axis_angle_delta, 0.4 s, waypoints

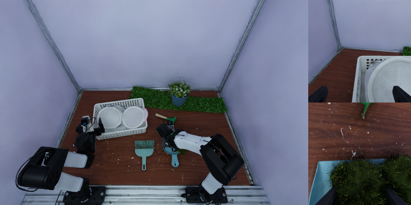R 279 -156 31, 45 -15 -88, 0 -99 16, 64. L 347 323 146, 97 22 -6, 22 -97 -3, 93. Camera -129 -53 884, 64 1 -77, 1 -100 -1

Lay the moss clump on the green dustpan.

right position: 0.6 1.1 0.1; rotation: 0.85 -0.51 -0.11 5.0; gripper: 6.0
left position: 0.0 0.0 0.0; gripper: 9.3
